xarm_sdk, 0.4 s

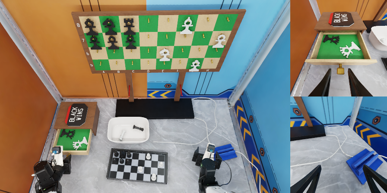R 371 -337 80, 87 -29 -39, -29 -96 6, 94. L 323 405 111, 83 2 -55, 2 -100 -2, 40. Camera 4 -18 1129, 57 1 -82, 1 -100 -1
right.set_servo_cartesian([371.1, -337.4, 80.2, 171.0, -66.7, -8.5])
right.set_gripper_position(850)
left.set_servo_cartesian([323.4, 405.4, 111.1, -178.4, -56.4, -0.4])
left.set_gripper_position(361)

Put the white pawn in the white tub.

right.set_servo_cartesian([371.2, -337.4, 80.3, 171.0, -66.7, -8.5])
left.set_servo_cartesian([310.9, 336.8, 131.1, -176.2, -53.6, -13.0])
left.set_gripper_position(358)
